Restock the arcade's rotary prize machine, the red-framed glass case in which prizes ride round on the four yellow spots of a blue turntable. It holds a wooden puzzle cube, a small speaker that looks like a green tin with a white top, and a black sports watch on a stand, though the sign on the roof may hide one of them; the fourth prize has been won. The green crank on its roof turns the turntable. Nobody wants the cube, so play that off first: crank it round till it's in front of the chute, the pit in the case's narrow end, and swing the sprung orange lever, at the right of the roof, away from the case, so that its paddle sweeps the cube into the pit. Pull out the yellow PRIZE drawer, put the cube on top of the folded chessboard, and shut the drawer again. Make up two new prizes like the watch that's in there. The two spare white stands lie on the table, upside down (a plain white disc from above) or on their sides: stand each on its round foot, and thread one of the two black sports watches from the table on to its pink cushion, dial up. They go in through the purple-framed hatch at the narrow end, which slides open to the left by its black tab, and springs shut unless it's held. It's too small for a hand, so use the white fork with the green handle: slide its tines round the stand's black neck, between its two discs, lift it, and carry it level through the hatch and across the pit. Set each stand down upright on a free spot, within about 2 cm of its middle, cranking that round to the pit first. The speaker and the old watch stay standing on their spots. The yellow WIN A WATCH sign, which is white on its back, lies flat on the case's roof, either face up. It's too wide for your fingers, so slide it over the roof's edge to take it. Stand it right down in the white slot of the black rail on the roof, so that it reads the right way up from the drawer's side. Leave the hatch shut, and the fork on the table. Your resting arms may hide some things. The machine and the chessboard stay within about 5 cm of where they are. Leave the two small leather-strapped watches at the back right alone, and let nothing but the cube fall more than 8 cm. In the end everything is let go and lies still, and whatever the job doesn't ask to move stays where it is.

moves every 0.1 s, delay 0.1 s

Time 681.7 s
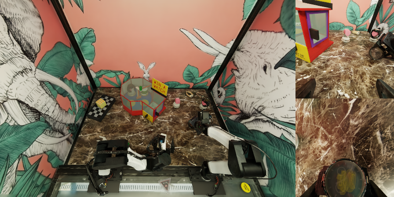C550 R590709368507578562566543438068 L532685329531514594594484471091

R486473552520484478490
R484473552520484478490
R483472551520483479490
R481472551519483479490
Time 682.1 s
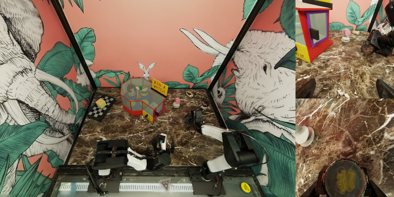C550 R583708379508570571583535457068 L532685329531514594594484471091

R481472551519483479490
R480472551519483479490
R480472548519484480490
R487472539517488484490
